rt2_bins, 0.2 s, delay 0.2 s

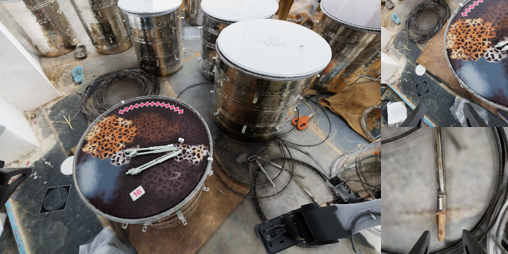R 12 -559 100, 32 3 -95, 11 -99 1, 42. L 272 368 616, 64 -16 -75, -49 -84 -24, 51. Camera 56 61 922, 54 -14 -83, -30 -95 -3

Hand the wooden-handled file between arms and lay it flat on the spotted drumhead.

0 133 141 127 138 126 130 137 128 128 128 128 128 128 117
